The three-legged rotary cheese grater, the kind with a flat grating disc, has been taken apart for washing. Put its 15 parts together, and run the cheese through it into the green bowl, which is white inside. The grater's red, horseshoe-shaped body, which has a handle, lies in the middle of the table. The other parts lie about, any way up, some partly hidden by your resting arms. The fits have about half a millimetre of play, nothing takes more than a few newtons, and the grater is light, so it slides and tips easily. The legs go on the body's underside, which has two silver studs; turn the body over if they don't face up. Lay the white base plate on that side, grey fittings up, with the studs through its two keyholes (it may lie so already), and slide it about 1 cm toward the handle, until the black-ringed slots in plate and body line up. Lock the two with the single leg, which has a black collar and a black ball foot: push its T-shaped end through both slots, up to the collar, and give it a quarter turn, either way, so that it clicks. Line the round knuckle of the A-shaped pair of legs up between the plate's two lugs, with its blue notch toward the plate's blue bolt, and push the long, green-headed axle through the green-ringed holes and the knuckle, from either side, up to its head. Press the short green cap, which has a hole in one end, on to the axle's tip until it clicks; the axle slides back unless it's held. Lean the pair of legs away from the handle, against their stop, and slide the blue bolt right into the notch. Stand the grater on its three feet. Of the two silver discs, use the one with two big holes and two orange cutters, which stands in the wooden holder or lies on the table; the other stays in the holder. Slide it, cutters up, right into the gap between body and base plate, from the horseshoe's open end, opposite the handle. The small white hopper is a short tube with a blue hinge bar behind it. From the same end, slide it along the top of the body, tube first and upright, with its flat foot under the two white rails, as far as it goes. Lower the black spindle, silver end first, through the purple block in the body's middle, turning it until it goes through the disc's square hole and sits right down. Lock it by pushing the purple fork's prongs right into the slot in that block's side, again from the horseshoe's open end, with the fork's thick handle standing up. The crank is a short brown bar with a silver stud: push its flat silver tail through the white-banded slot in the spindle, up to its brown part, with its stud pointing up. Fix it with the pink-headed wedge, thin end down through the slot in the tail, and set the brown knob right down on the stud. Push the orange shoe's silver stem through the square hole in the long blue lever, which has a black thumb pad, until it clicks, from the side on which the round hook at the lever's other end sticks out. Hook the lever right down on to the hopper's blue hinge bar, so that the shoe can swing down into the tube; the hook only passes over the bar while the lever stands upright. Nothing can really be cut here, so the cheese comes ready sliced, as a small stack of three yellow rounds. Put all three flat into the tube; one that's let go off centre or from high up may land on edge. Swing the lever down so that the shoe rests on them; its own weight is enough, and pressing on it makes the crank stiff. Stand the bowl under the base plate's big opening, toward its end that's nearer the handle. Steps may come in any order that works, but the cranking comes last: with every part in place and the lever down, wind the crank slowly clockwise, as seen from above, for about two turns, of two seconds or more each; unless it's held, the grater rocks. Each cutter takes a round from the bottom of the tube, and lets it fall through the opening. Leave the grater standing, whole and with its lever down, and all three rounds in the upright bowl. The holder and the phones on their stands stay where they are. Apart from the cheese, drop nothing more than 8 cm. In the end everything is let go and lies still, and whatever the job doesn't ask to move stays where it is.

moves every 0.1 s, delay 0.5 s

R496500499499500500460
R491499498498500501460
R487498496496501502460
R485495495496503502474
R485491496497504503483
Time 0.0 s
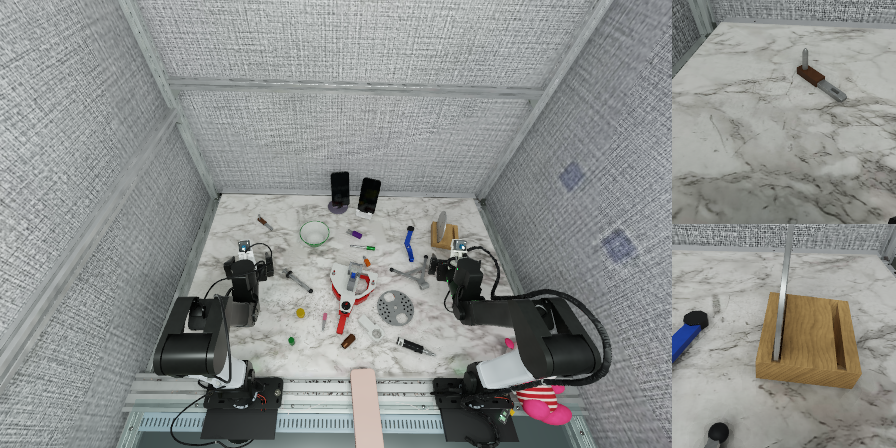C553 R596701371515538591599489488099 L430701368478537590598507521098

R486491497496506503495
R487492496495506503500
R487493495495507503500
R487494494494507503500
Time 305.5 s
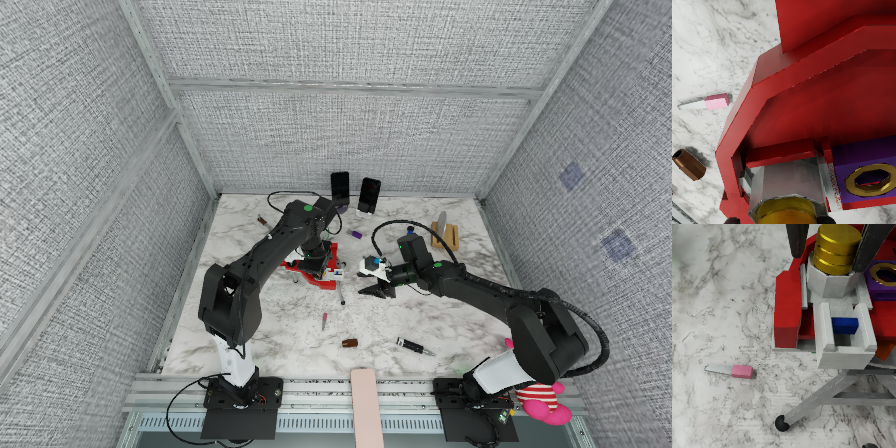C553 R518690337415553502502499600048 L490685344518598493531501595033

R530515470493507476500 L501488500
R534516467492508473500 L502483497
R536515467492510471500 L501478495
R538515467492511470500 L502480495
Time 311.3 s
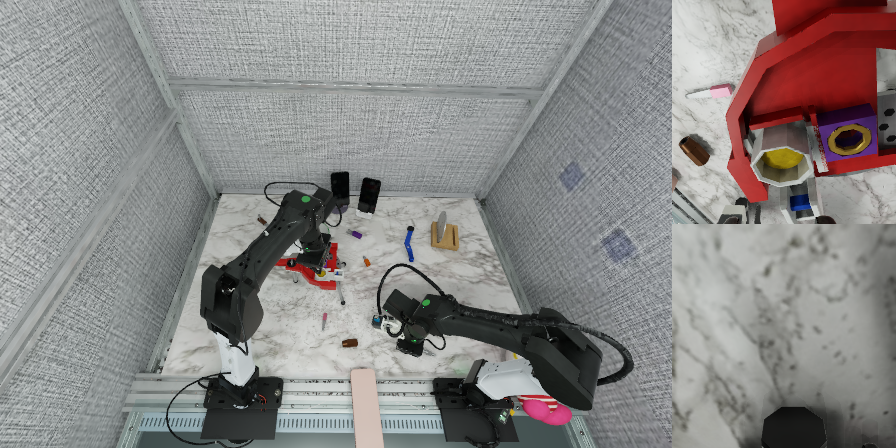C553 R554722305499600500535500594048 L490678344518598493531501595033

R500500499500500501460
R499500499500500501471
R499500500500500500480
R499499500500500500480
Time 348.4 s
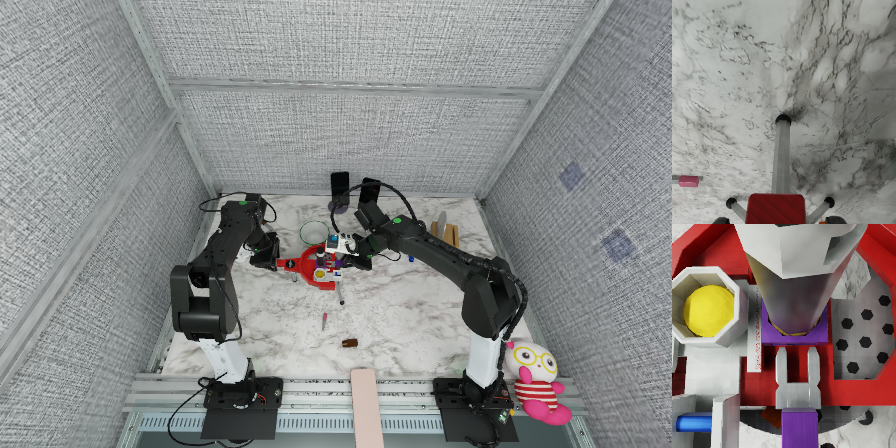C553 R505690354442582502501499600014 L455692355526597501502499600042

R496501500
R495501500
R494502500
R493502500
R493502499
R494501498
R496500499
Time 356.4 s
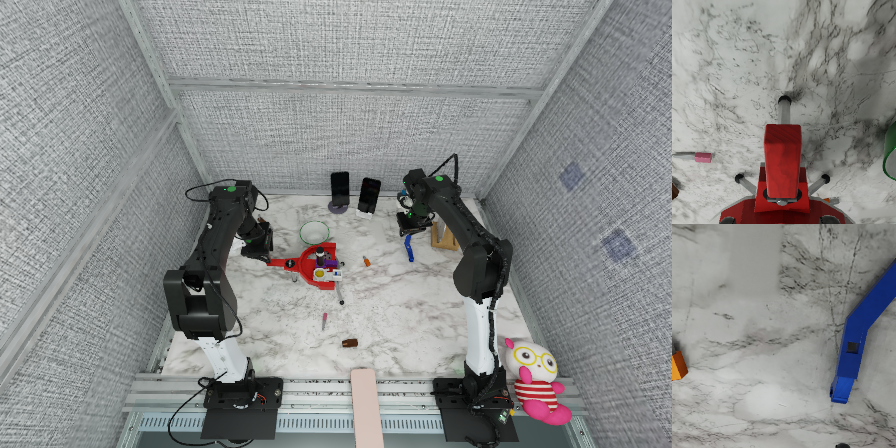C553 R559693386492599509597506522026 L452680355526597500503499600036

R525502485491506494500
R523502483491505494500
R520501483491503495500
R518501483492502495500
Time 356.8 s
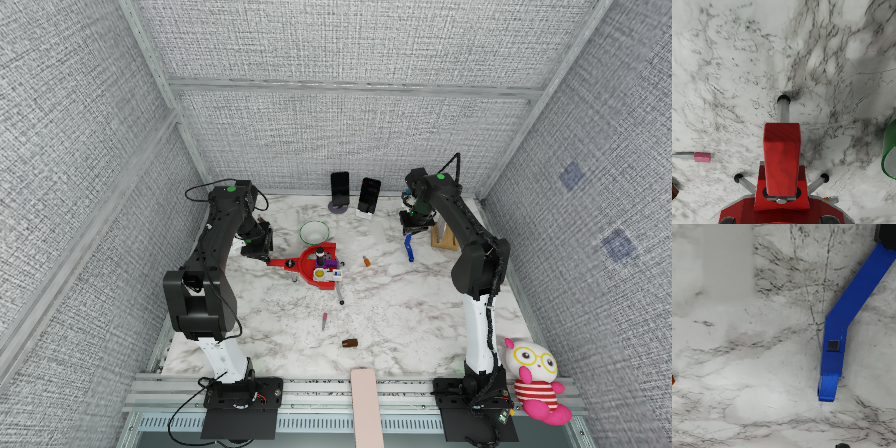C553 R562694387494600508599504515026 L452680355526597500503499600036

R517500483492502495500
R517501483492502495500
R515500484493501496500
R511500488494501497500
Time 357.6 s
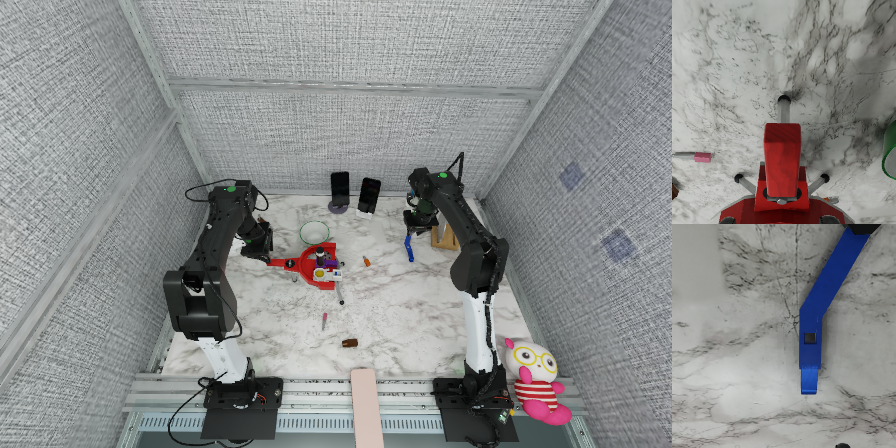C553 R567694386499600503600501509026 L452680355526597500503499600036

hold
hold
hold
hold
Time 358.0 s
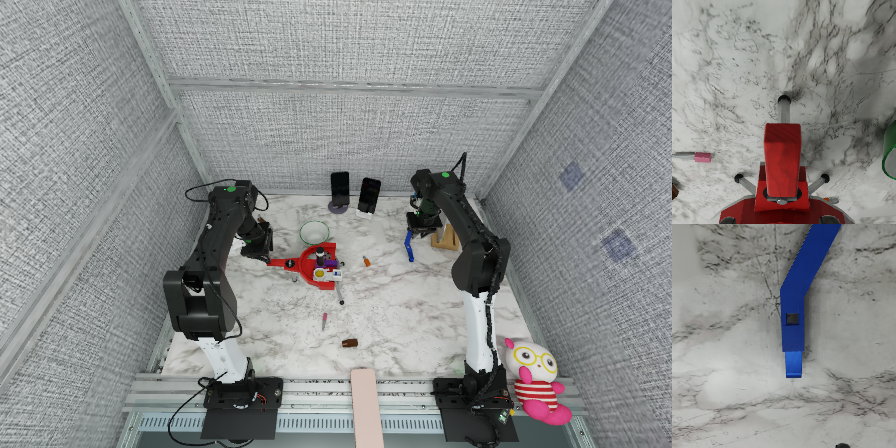C553 R569694384501600500600499509026 L452680355526597500503499600036

R499509501500499500518
R499518502500499500518
R499529504501499501510
R499532508503498501500
R498531512505498502500
R497525515507498502500
R497517516507499502500
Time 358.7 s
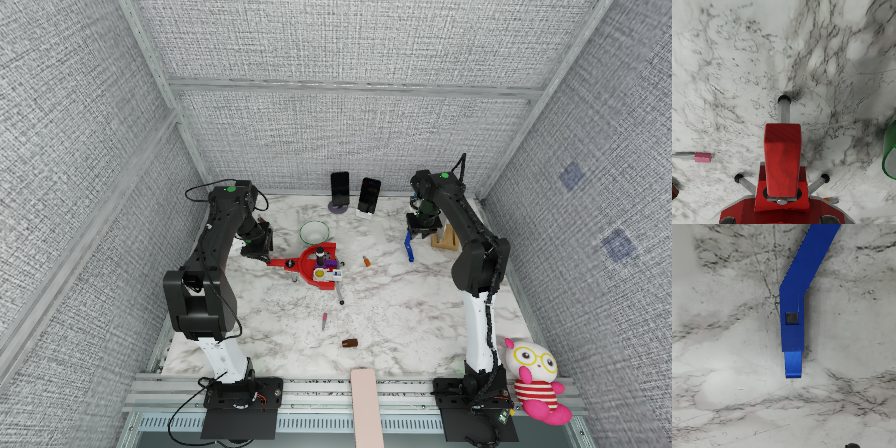C553 R569698383501600497600499509043 L452680355526597500503499600036

R497515513506499502500
R498514511505499502500
R498516508503499502500
R498511507503499502500
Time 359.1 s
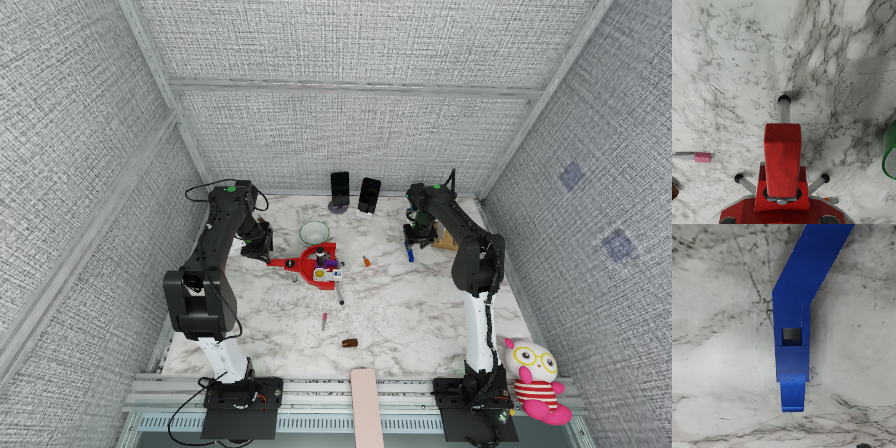C553 R570710382502600494600499510044 L452680355526597500503499600036

R498510507
R499512504
R499512504
R499512504
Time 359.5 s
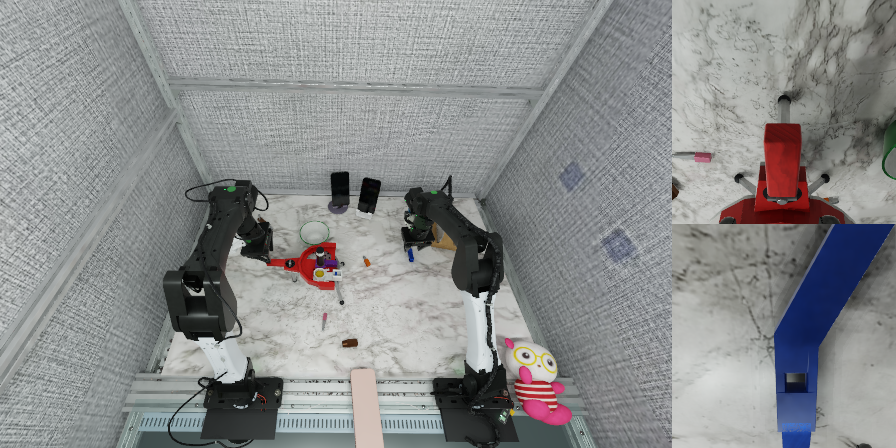C553 R569715384501600497599499510044 L452680355526597500503499600036

R499512504
R499512503
R499510502
R499508502
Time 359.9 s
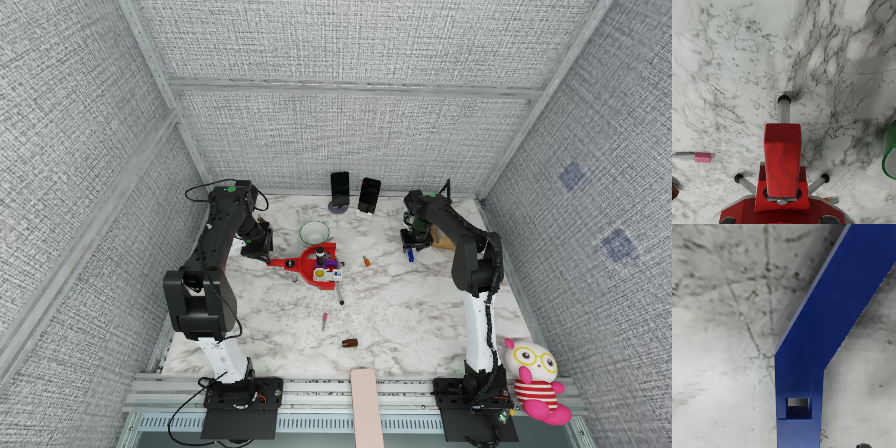C553 R569718384501600499599499511044 L452680355526597500503499600036

R499507502
R499506501
R499506501
R499506501
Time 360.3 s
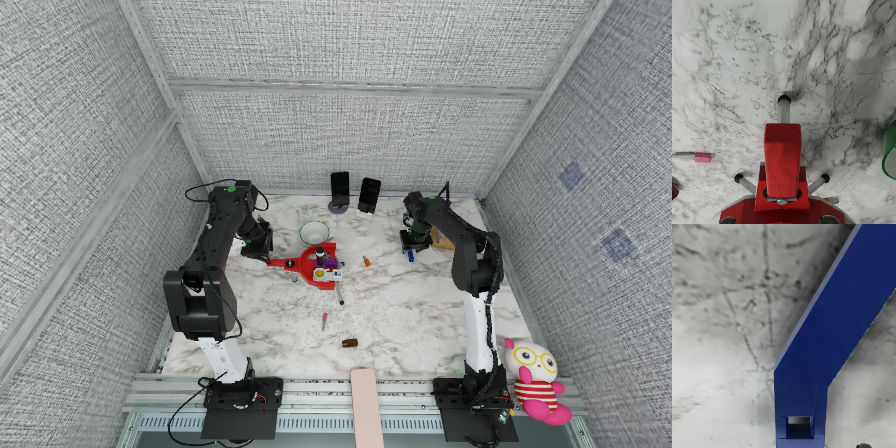C553 R569719385501600500599499511044 L452680355526597500503499600036

R499505501
R499504500
hold
hold
hold
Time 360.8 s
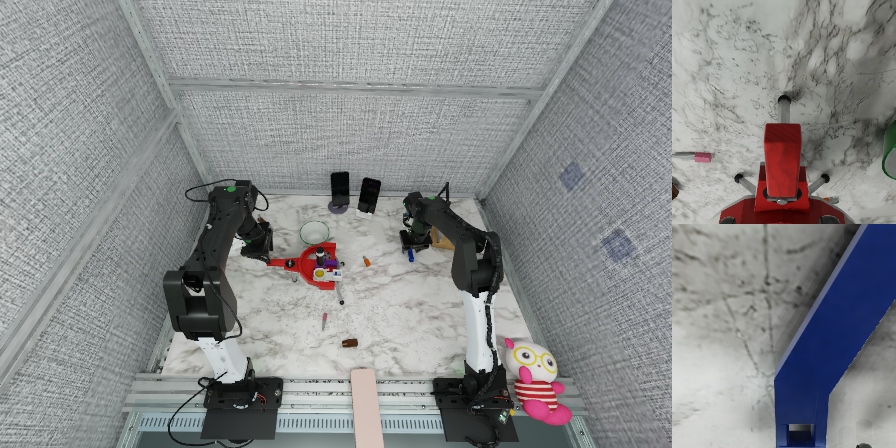C553 R569720385501600500599499511044 L452680355526597500503499600036

hold
hold
R501500500500501500460
R501500500500501499460
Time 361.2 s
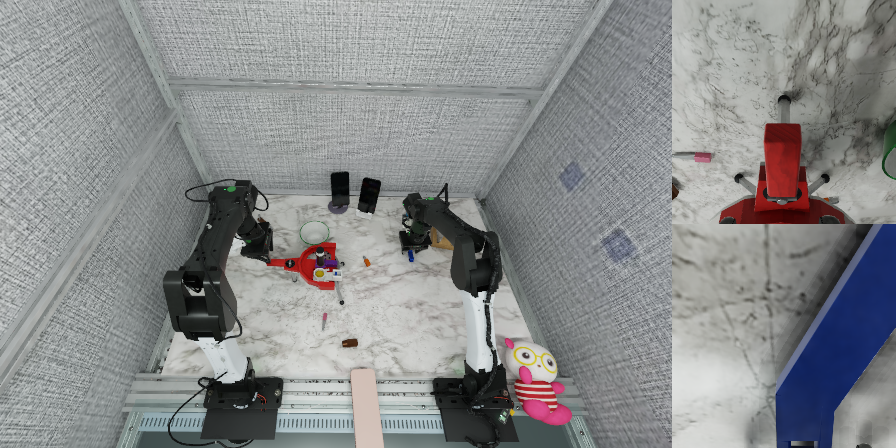C553 R569721385500600500599500511044 L452680355526597500503499600036

R501499500500501499478
R501499500500500500483
R500499500500500500483
R500499500500500500483
hold
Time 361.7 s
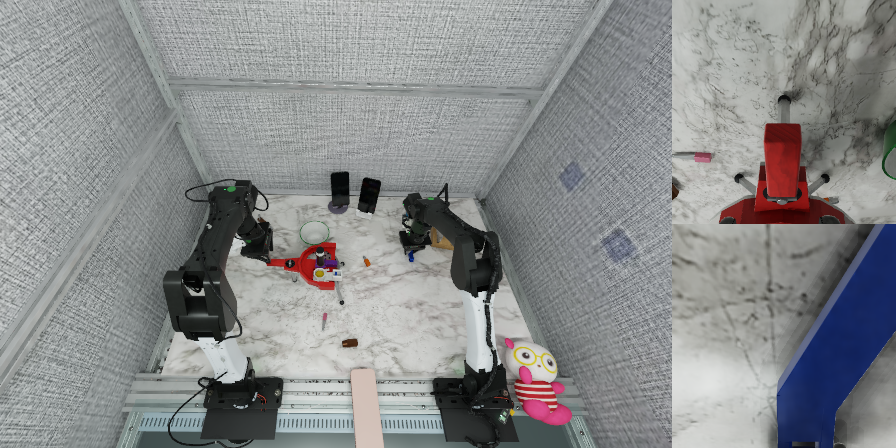C553 R569721385500600500599500511018 L452680355526597500503499600036

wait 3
R500492500 L493498492
R500485500 L488495484500501501500
R500478501 L485497471501504504500
R500472502 L486498462502507506500
R500471502 L488502459502509508500
R500477501 L500505468503512512500
R500482501 L513510476504514515500
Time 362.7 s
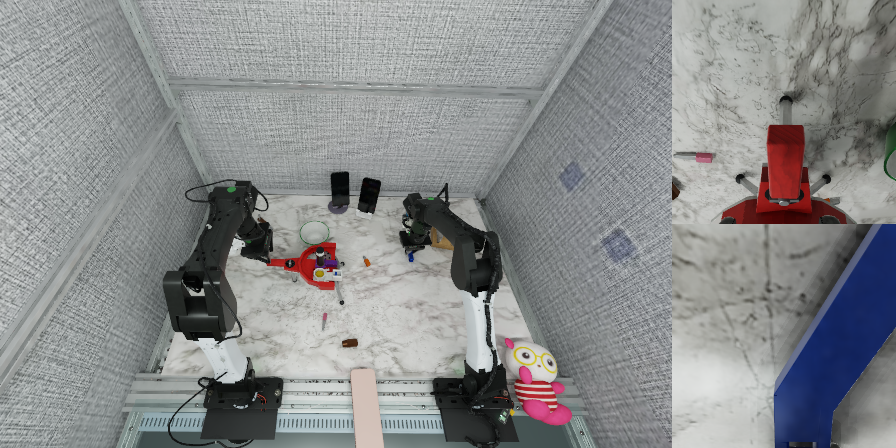C553 R569721385500600499599500511018 L451680353526597499502500600036

R500487501 L525514481505517518500
R500488502 L528515482506516519500
R500488503 L515510492506508515500
R499488504 L514509494508506516500
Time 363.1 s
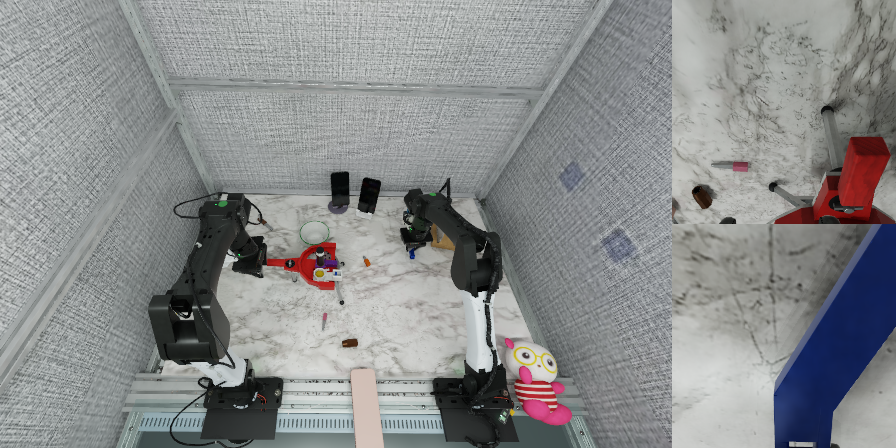C553 R569716386500600499599500511018 L448680339520598499507500600036

R499489504 L517510494509507517500
R499490504 L515508494507507515500
R500492502 L518508493508507515500
R500493501 L518509494510507516500
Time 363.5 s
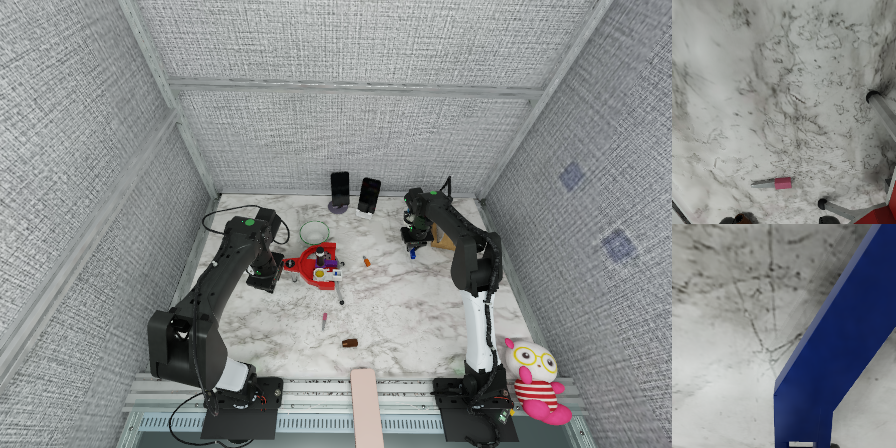C553 R569715385500600498599500511018 L460684331505600498529500596036

R500494501 L515509494508506514500
R500496501 L519510493509507515500
L520512494511507517500
L515512495509506515500
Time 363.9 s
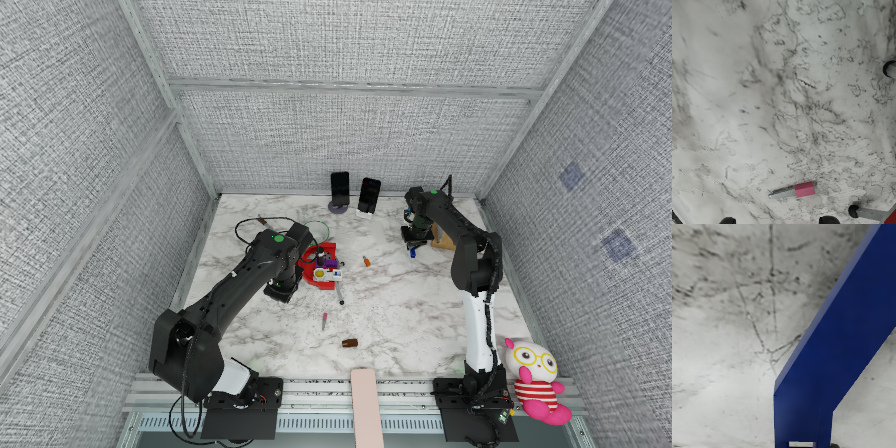C553 R569714385500600499599500511018 L467687327493600504538499592036

L517512497509507515500
L517510502511506515500
L523511505513509516500
L528510507513510515500
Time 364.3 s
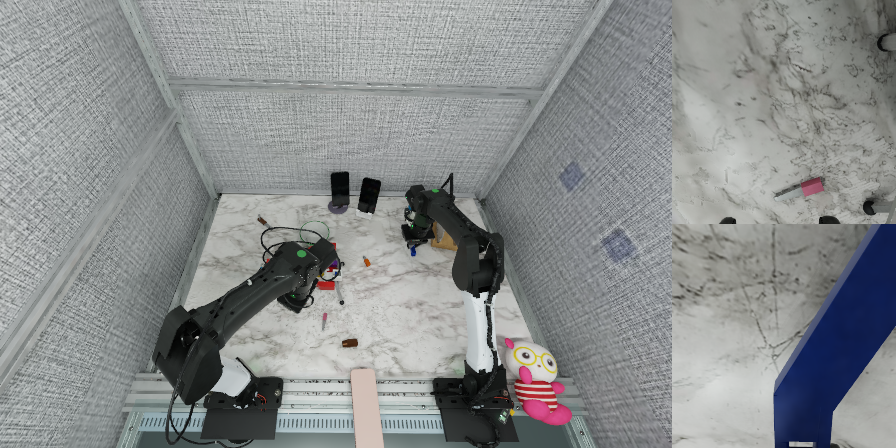C553 R569712386500600500599500511018 L475689323481597513550498587036

L527505513514509512500
L526503515515509511500
L525503514515510511500
L525503513514510511500
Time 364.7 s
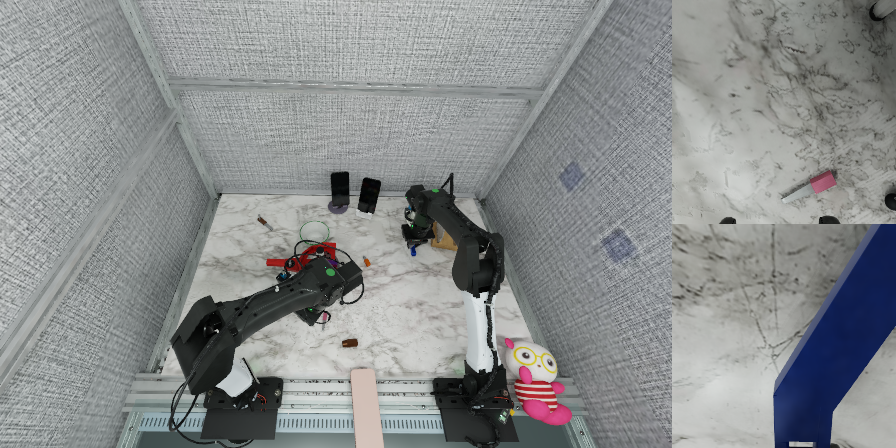C553 R569712386500600500599500511018 L483694319470593521559501580036

L527504513515510512500
L529504514515511512500
L533505520516512512500
L535504527516512512500
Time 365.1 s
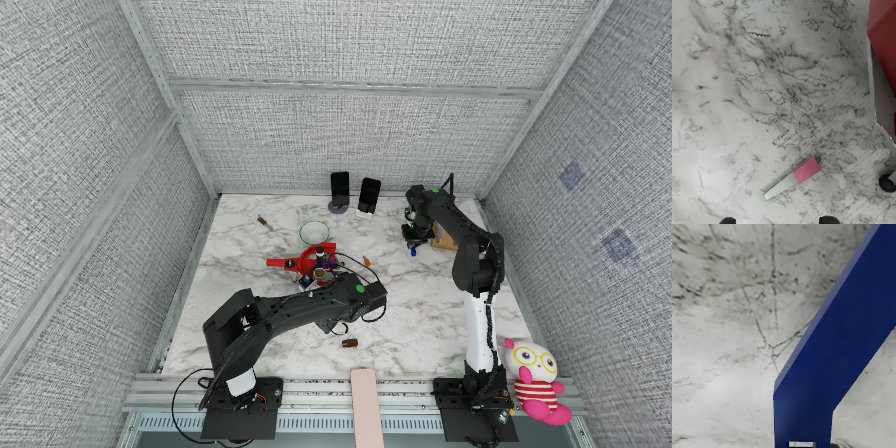C553 R569712386500600500599500511018 L491698320464587533567500574036

L532502529515511511500
L533502531515511511500
L534502531515513512500
L533502529514513512500
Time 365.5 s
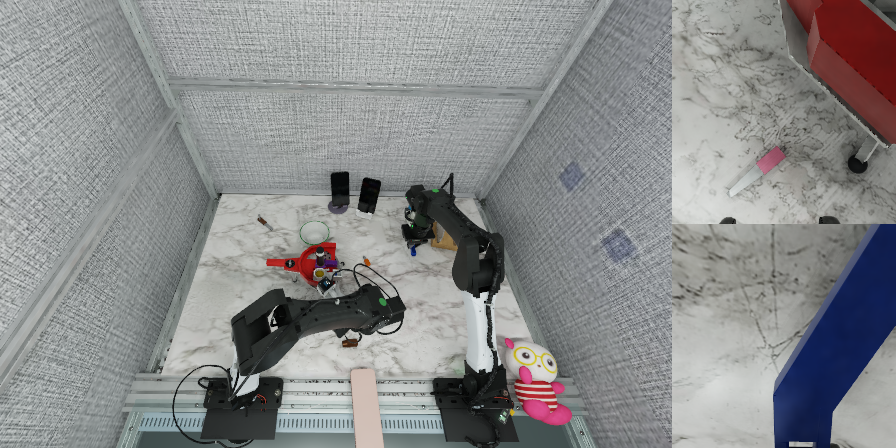C553 R569712386500600500599500511018 L501701322460580545575500566036

L531502532513512511500
L529501536513511511500
L527500537512510510500
L526500540511509510500
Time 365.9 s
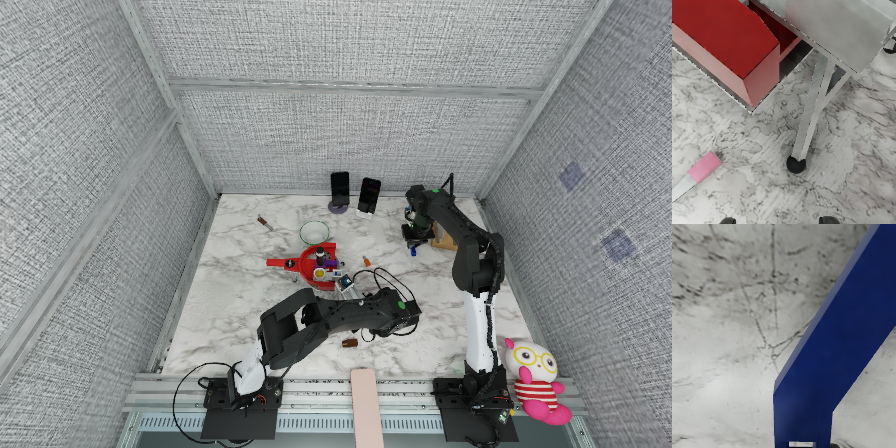C553 R569712386500600500599500511018 L511703330459571557580497560036

L522500545510508510500
L522499546509507509500
L516499537508506508500
L515499532507505508500
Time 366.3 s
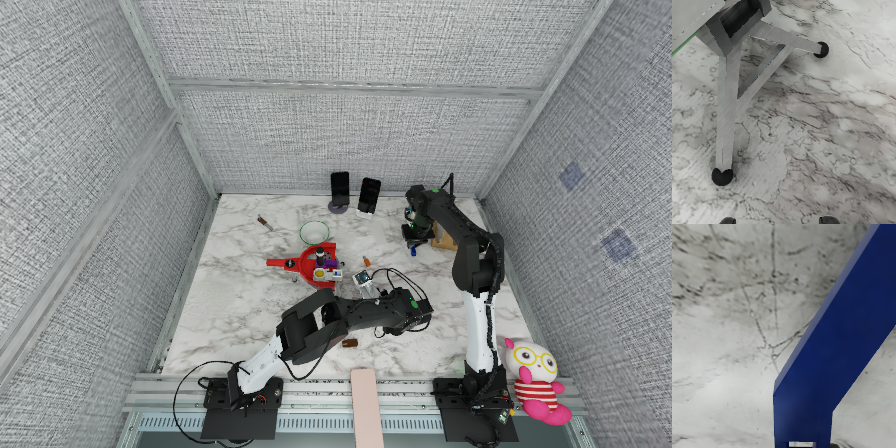C553 R569712386500600500599500511018 L521705338462564567585497552037

L513499528507505508500
L513500527506504508500
L509501525506503508500
L507500522506503507500
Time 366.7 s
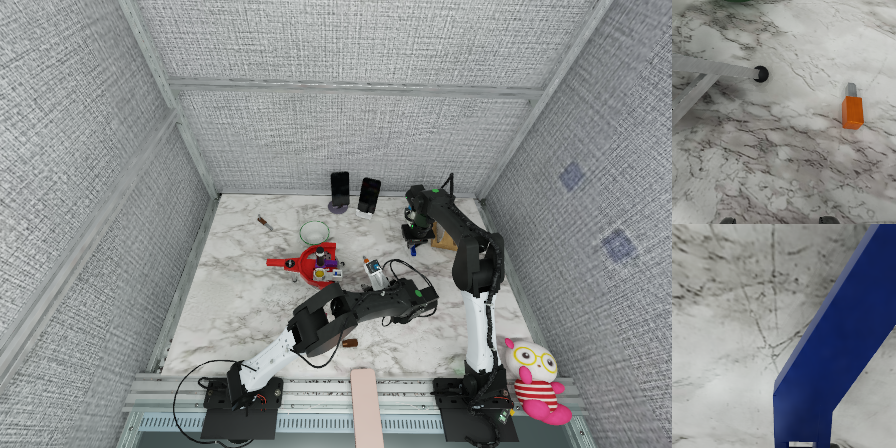C553 R569712386500600500599500511018 L527706350463559572587496548037

L505500518505502507500
L504499516505502506500
L505499516505502506500
L503501516505502507500
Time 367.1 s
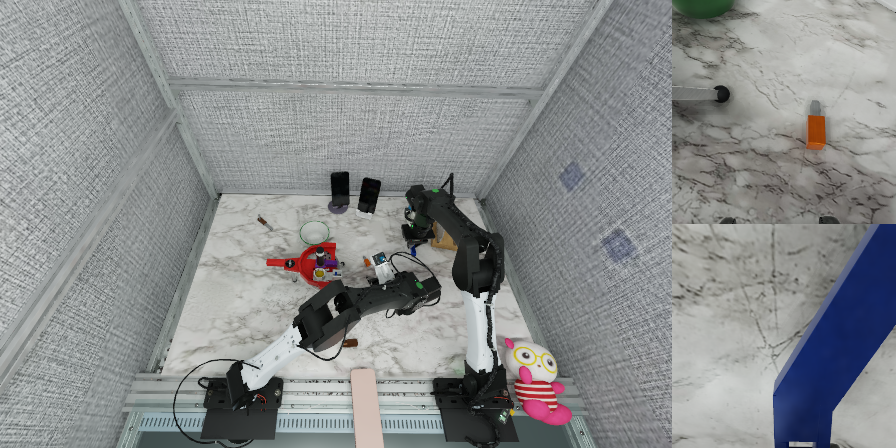C553 R569712386500600500599500511018 L532706356464557574589497546037

L504501517505501506500
L502501514505501506500
L500500511505501506500
L498500508505501506500
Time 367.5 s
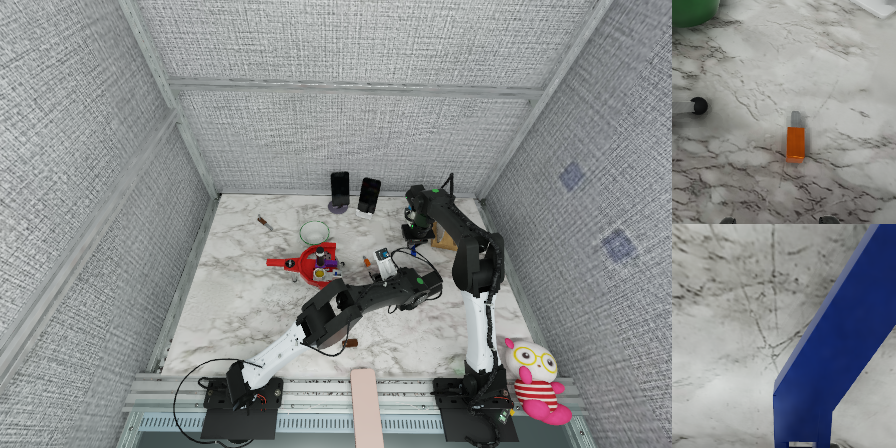C553 R569712386500600500599500511018 L533706359465556575590497544037

L499500508505501506500
L498500507505500505500
L498500507504500505500
L498501506504500505500
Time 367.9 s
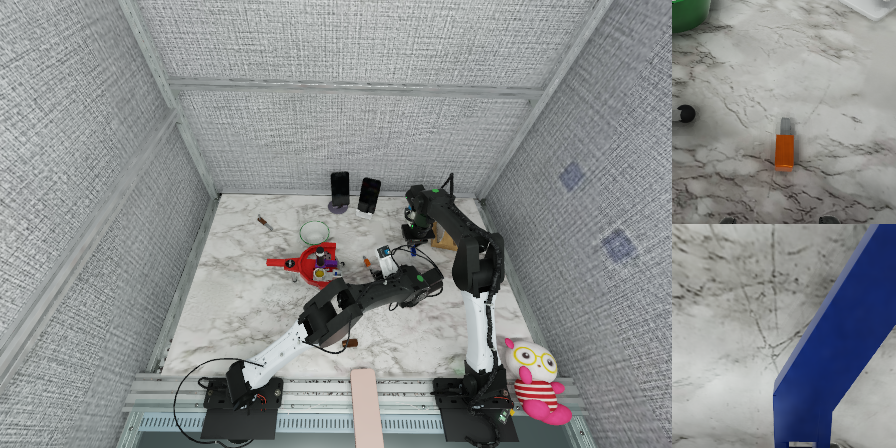C553 R569712386500600500599500511018 L534706362465555576590498543037

L499500505503500503500
L499499503
L501497502
L501498501
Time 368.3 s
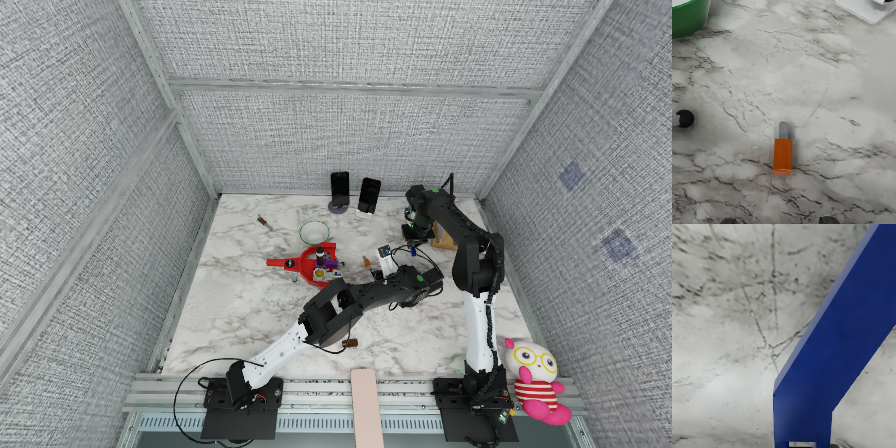C553 R569712386500600500599500511018 L534706362464553577590499543037

hold
hold
hold
L497511509
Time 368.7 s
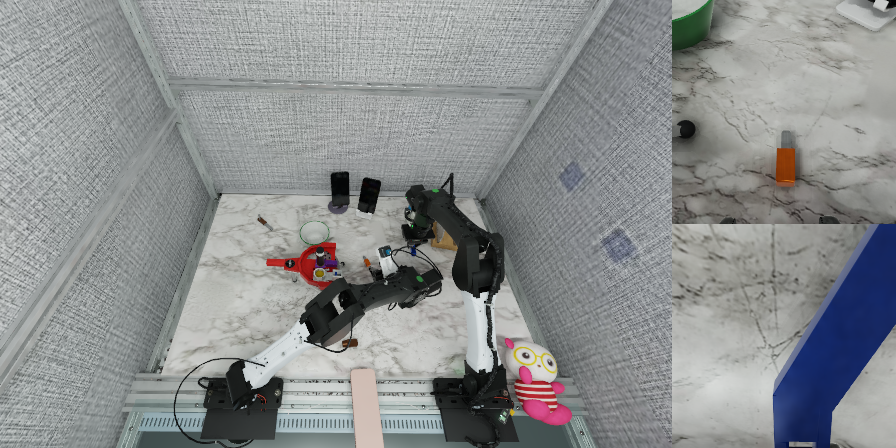C553 R569712386500600500599500511018 L534706364462550578590501543037

L494520517499501499500
L492523517
L492524516
L498519514
L501518511499503499500
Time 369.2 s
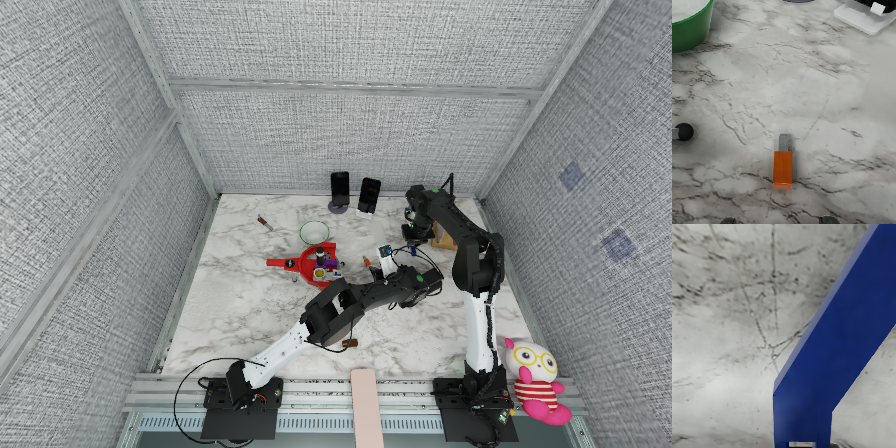C553 R569712386500600500599500511018 L534706364463550579590500543037

L500519507
L499519506
L499518505
L499518504
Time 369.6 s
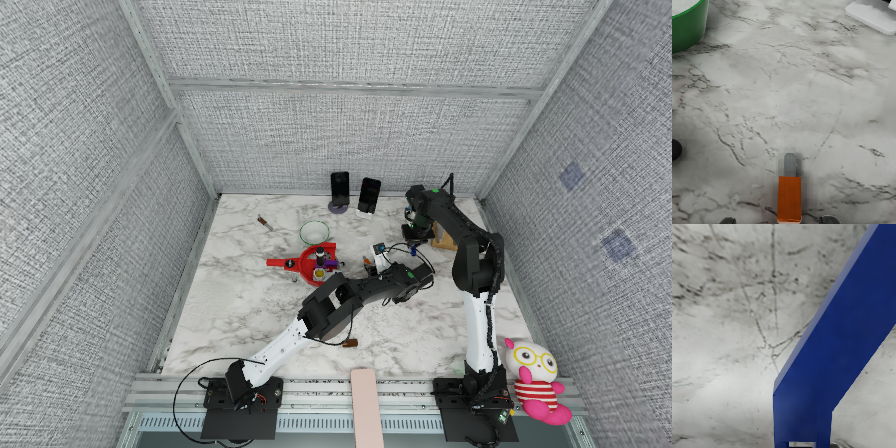C553 R569712386500600500599500511018 L530712371462549578590500543037

L498519503
L497519502
L497519502
L498516501
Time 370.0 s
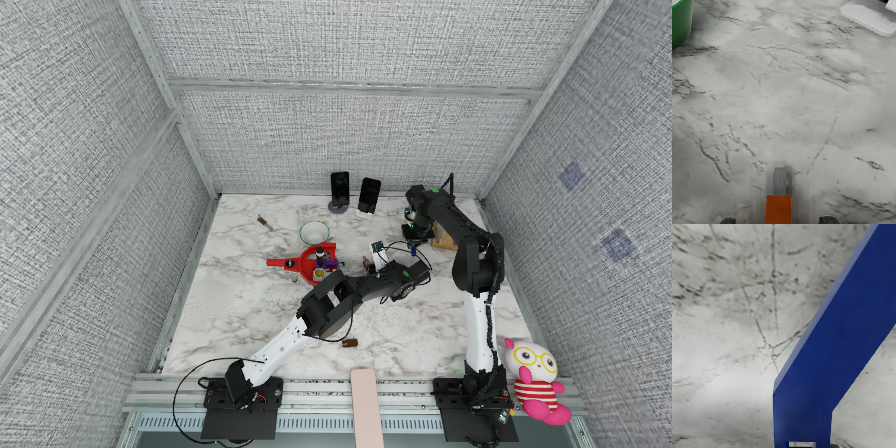C553 R569712386500600500599500511018 L530714374463549579591499542037

L499514499
L500513498497501499500
L500512496497501499500
L500512496497501500500
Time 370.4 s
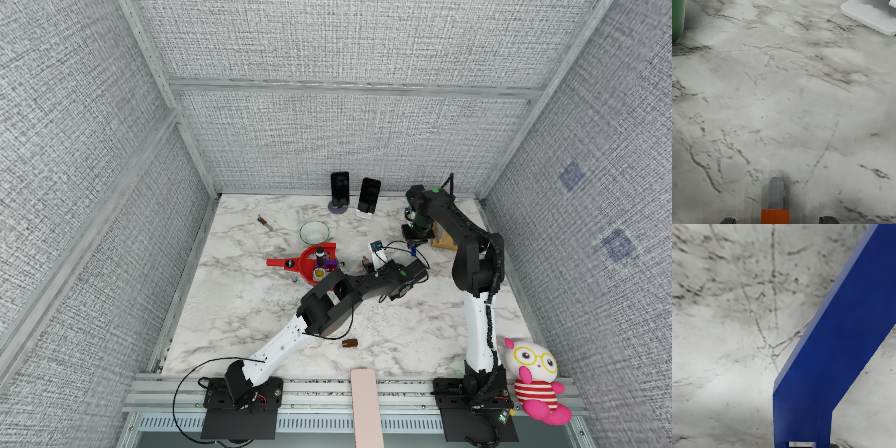C553 R569712386500600500599500511018 L529716376463548580591500542037

L499512496497501500500
L500511496497501500500
L501508497
L502504498
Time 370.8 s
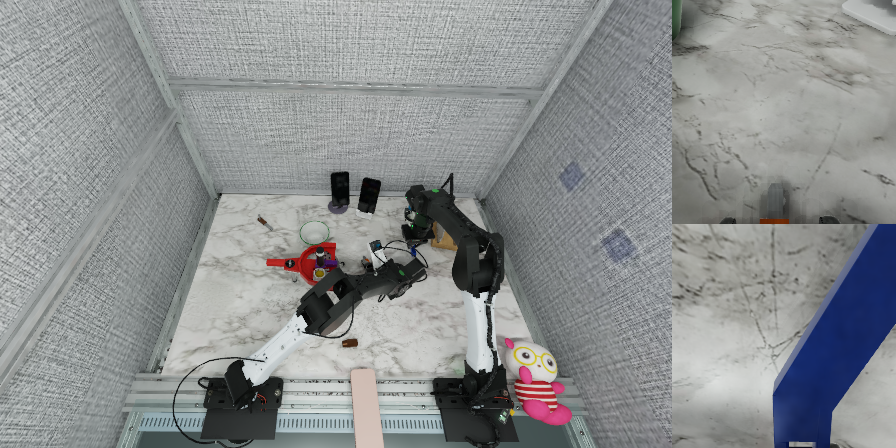C553 R569712386500600500599500511018 L529717376464548580591499542037

L501502499
hold
hold
hold
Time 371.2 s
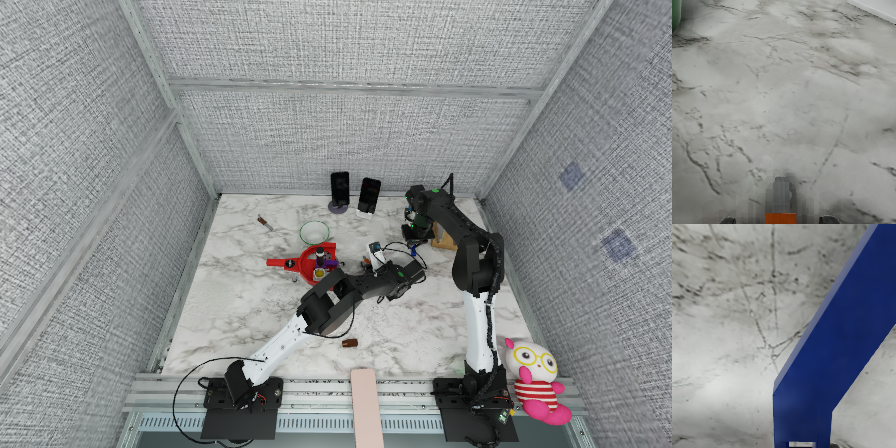C553 R569712386500600500599500511018 L529719376463549579591500542037

hold
hold
hold
hold
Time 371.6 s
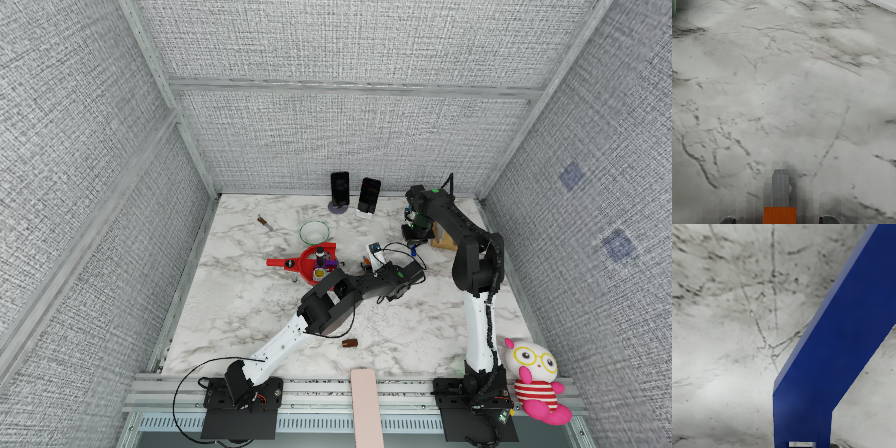C553 R569712386500600500599500511018 L529720375464550579591500541037

L500499500500500500464
L500498500500500500464
L500498500500500500485
L500498500500500500488
L500498500500500500488
L500499500500500500488
hold
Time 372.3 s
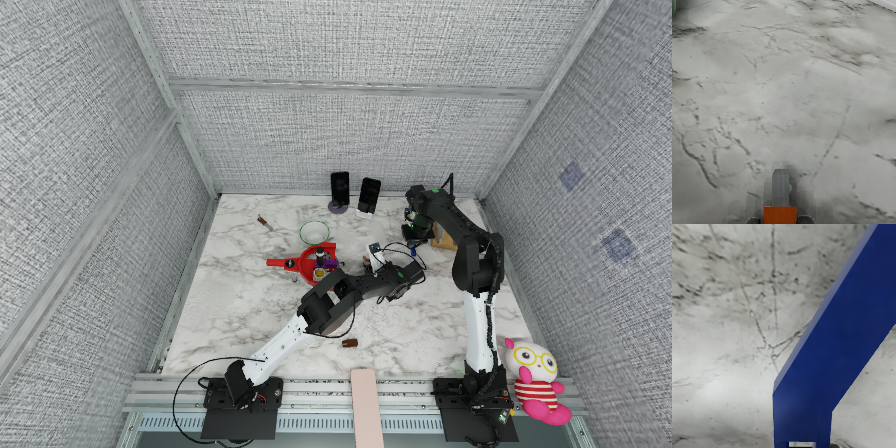C553 R569712386500600500599500511018 L529720375464550579591500541013

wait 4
L500492500
L501485499
L500473499499501500490
L500461499497502500490
R498498498501499502490 L501454498493504500490
R496496497503498503490 L503449498490506499490
R494494494505497506490 L503450497487508499490
R491485496509495508490 L500455496484510500490
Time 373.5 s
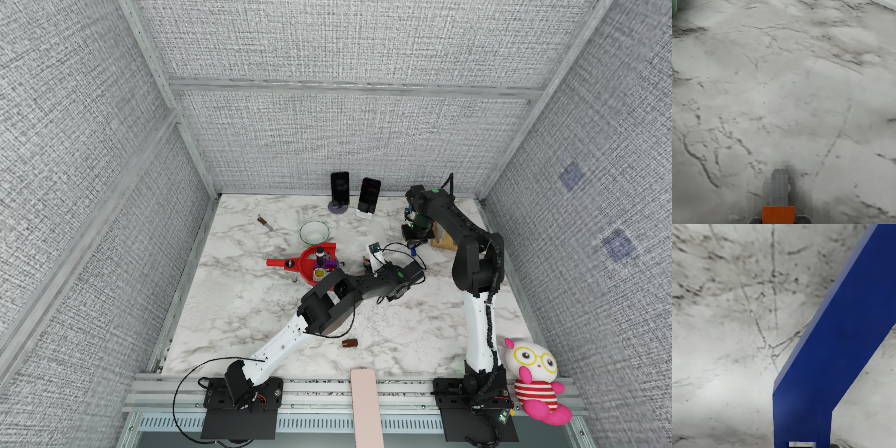C553 R569712386500600500599500511018 L528720375463551578591502541013

R488473500515494511490 L498461494481512501490
R486466504518493512490 L497463493480514501490
R484466503519492514490 L498464492480516500490
R482469503520491515490 L499463491480517499490
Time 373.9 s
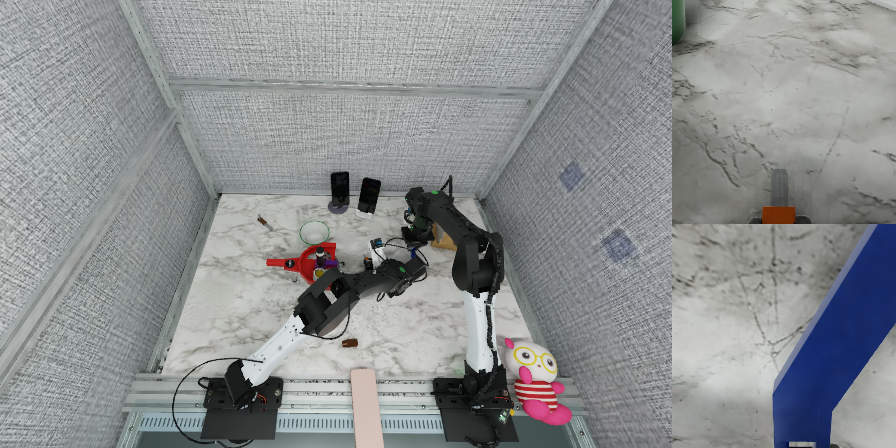C553 R569716383499600496599501512018 L529712373466557575593509536013

R481471500520490517490 L501463491481518498490
R479470500521489518490 L502463491482519497490
R477466501523488520490 L501464490483520496490
R475464500525488521490 L501464489483521495490
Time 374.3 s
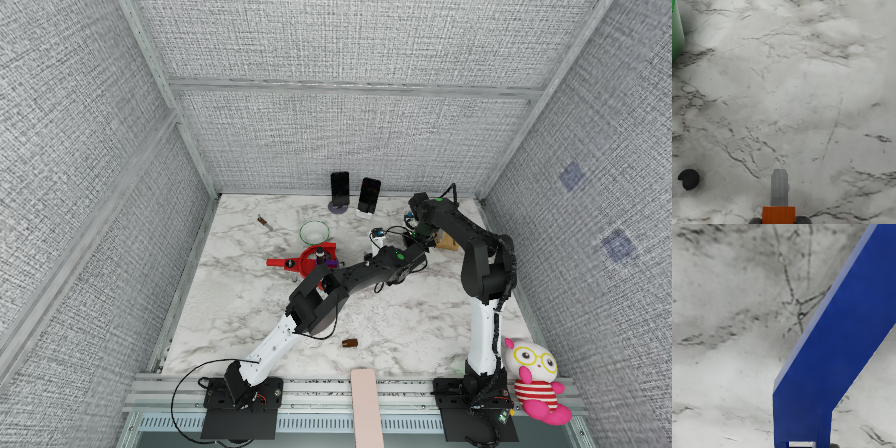C553 R567712379490599503598510518018 L527705371472571565596518522013

R474462499526487522490 L502463489484522493490
R473461499527486522490 L503462489484523492490
R472460501527486523490 L503462488485524490490
R472460500527485523490 L503461488486525489490
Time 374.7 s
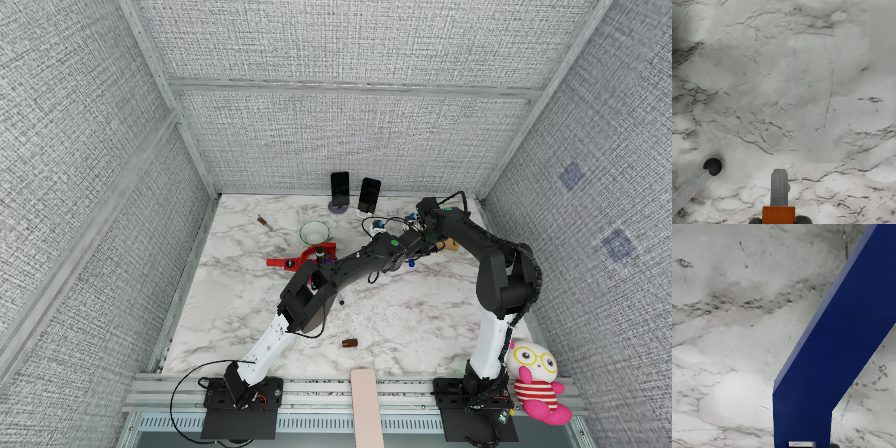C553 R563709373474596513594522528018 L526699369482583553598521502013

R472459498528485523490 L503462487488525488490
R472458497528485523490 L505461487489526486490
R472456496528485524490 L506461487490526485490
R473454496529485524490 L507461487492527483490
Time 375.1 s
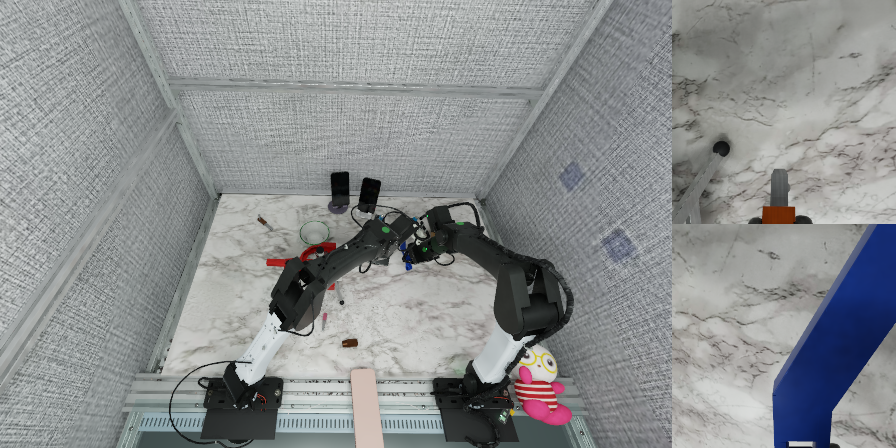C553 R558704367455586523585533541018 L525693366494592540596516479013

R474455495528485523490 L506461487493527482490
R475455494527486522490 L506461486494527481490
R476456495526486520490 L506463485496527480490
R478457494525487519490 L506465485497527479490
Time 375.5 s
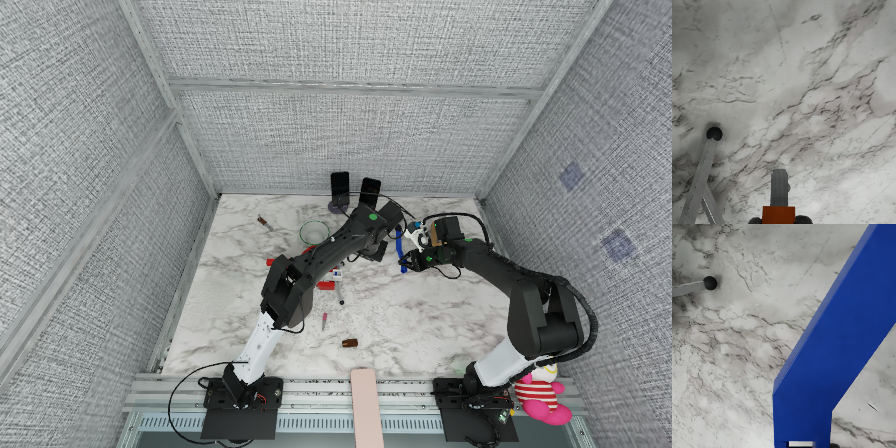C553 R552699362436571530572542555018 L524688363509596525590503456013

R479458494523488518490 L506466485498527478490
R481460493522489517490 L507466486500526477490
R482461492520489516490 L507467486501526476490
R484462492519490514490 L508466486502526475490
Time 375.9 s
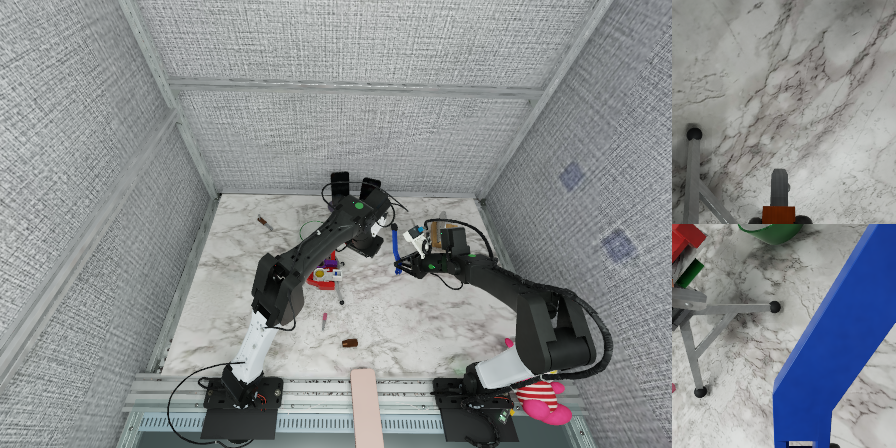C553 R547694358421553532557544569018 L523682361526596513577488437013

R485464492518491513490 L509465488505525473490
R486466492518491512490 L509465489506524472490
R486468491517491511490 L509465488507523471490
R487469491516491511490 L510463490509523470490
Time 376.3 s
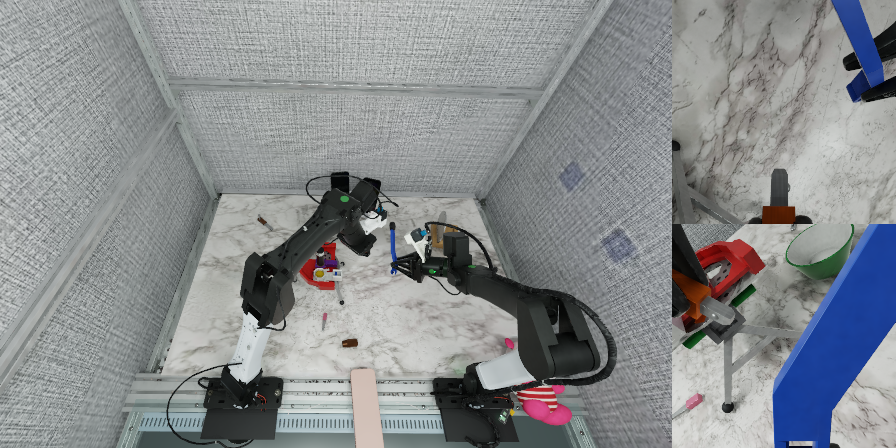C553 R543689356413538531546543578018 L522678357541591501558474423013

R488471491515492510490 L509464490510522469490
R488474491513493509490 L509465489511522468490
R489477491512493508490 L508466489512520468490
R490479491512493508490 L508466490512519468490
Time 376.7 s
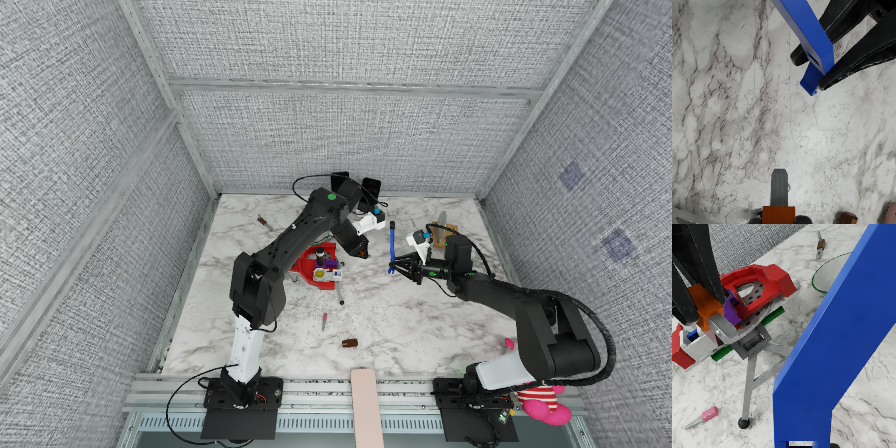C553 R541685354408526530538540583018 L521675354556582491536466413013

R491481492511494508490 L508467491513517468490
R491482491511494507490 L507468492513516468490
R491481491511494507490 L507470494511512475490
R491480491511494507490 L507470496509509480490
